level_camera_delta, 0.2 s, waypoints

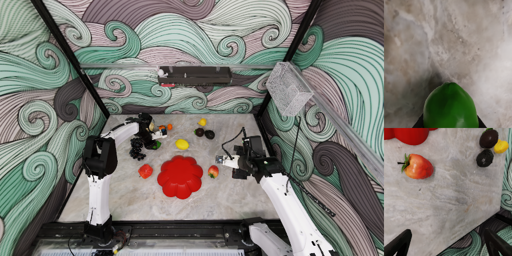R 202 622 326, -11 85 52, 12 -51 85, 94. L -233 774 511, 23 97 10, 41 -1 -91, 42. Camera 799, 0 76 65, 100 0 0

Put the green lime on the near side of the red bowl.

R500500500500500500501 L500500500500500500496
